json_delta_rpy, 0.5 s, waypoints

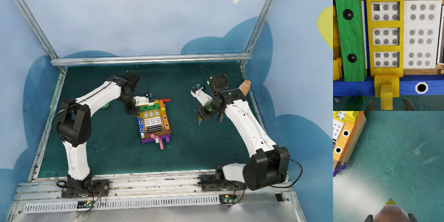R 270 -222 189, 35 24 -91, 57 -82 0, 33. L 344 80 92, 4 -25 -97, -99 -17 1, 27. Camera -196 -40 946, 54 -3 -84, -5 -100 0

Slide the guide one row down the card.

{"right": {"position": {"x": 0.0, "y": -0.1, "z": 0.0}, "grip": 0.25}, "left": {"position": {"x": 3.2, "y": -2.4, "z": -11.1}, "rotation": {"roll": -0.4, "pitch": -0.6, "yaw": 0.5}}}
